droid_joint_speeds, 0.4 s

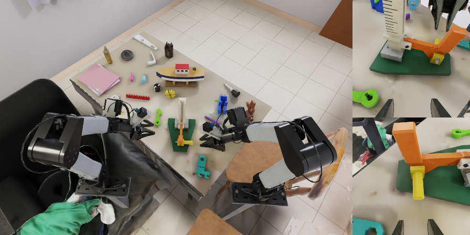R joints 22 87 27 -2 -51 -53, 195 -89 45, -3 83 -56, 100 0 -5, 28. L joints -8 83 26 -2 59 48, 233 133 72, 15 -88 -45, -97 -22 11, 42. Camera -189 0 857, 53 3 -85, 5 -100 -1

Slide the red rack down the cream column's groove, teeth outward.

[0.01, 0.01, 0.00, 0.01, 0.00, 0.03, 0.69, 0.10, 0.27, 0.49, -0.44, -0.18, 0.18, 0.53]
